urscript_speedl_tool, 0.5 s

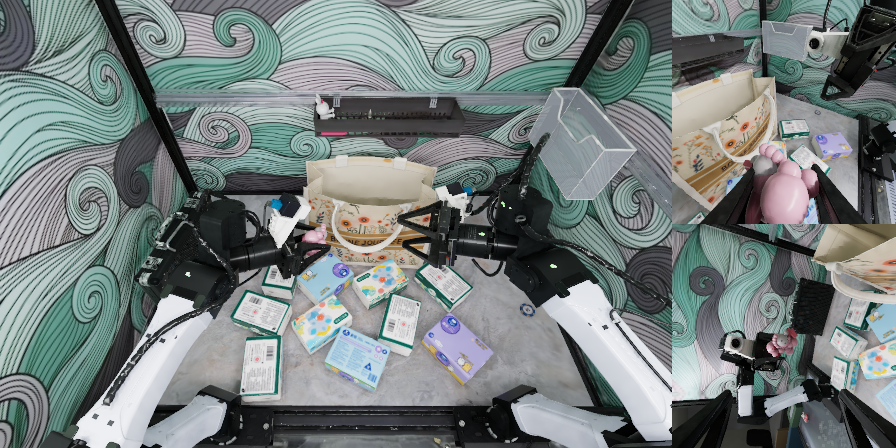R 132 480 379, -93 20 31, 25 96 13, 93. L -32 512 386, 87 26 42, 45 -8 -89, 47. Camera 880, 0 77 64, 100 0 0

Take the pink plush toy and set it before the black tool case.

speedl(in_tool([0.005, -0.031, -0.073, 0.00, 0.00, 0.00]), a=5) # right
rq_move(0) # right
speedl(in_tool([-0.113, -0.044, -0.078, 0.24, -0.36, -0.05]), a=5) # left
rq_move(140) # left
